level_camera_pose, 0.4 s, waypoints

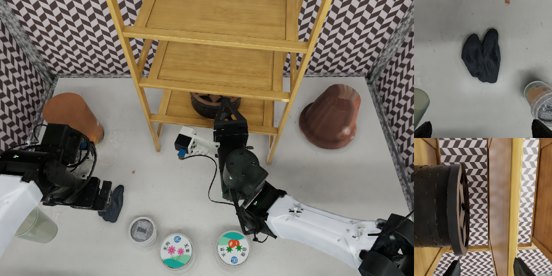R 36 546 390, -8 -4 100, 0 -100 -4, 50. L -289 686 239, 2 99 13, 100 0 -10, 94. Camera 830, -1 86 51, 100 1 0
R509637347492496600500400496050 L428671310502599513600500490094

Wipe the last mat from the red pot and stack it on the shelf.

R507636349491496599499400496050 L428666306503598518599499489094
